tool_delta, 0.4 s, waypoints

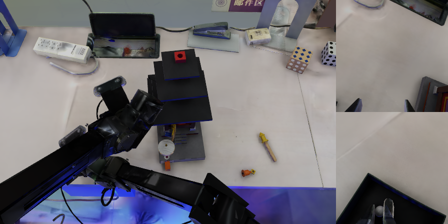R -246 833 321, -47 72 51, 73 -1 68, 9. L -125 697 393, -22 67 70, 90 -13 41, 42. Camera 862, -1 88 48, 100 1 0

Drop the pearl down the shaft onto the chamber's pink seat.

R504499499500502500495 L500499500500500500501
